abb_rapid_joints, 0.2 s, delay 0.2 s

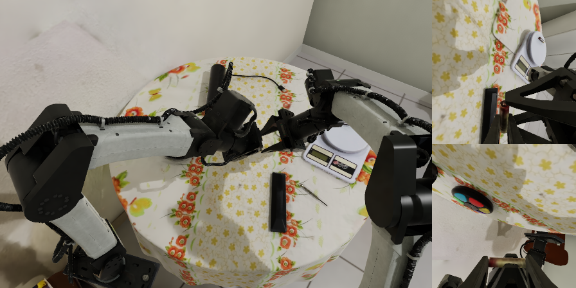R joints 20 117 98 -60 -47 76, 358 -9 143, -14 73 -67, -81 -47 -35, 41. L joints -36 89 57 -10 4 -60, 345 5 143, 56 -48 -68, 16 -74 66, 9. Camera -113 -15 712, 60 17 -78, 27 -96 0
T_ROB_R: MoveAbsJ [20.1,117.4,97.7,-60.0,-46.9,75.9], vmax, fine, tool0;
T_ROB_R: g_MoveTo 41.5;
T_ROB_L: MoveAbsJ [-36.2,89.3,57.3,-10.5,3.7,-59.8], vmax, fine, tool0;
T_ROB_L: g_MoveTo 9.3;

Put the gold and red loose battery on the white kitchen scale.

T_ROB_R: MoveAbsJ [18.6,117.1,97.8,-59.4,-43.8,70.4], vmax, fine, tool0;
T_ROB_R: g_MoveTo 31.7;
T_ROB_L: MoveAbsJ [-36.2,89.3,57.3,-9.8,3.5,-59.6], vmax, fine, tool0;
T_ROB_L: g_MoveTo 0.0;
